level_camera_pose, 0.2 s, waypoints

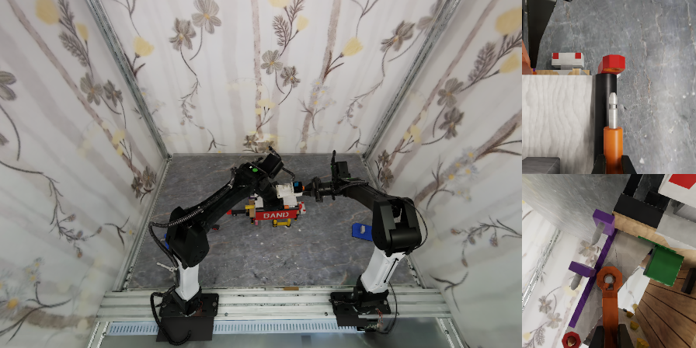R 176 754 524, -89 44 16, 4 42 -91, 11. L 84 698 423, 49 87 3, 8 -1 -100, 12. Camera 893, 1 77 64, 100 -1 0
R544688381411544516504542409011 L521674356549587503508499400012

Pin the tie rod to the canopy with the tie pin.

R544689379411538525504562422000 L521674356549587503508499400000
